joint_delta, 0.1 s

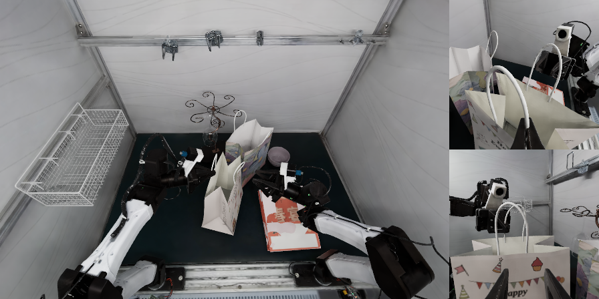R joints 24 72 24 66 -43 17, 255 -62 301, 34 91 23, 94 -34 -6, 38. L joints -14 63 52 -10 59 12, 261 97 319, 26 -95 -18, -95 -29 11, 3. Camera -124 65 890, 65 -2 -76, -2 -100 1

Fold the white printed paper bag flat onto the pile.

R520509523487533487501 L500500500500500500497
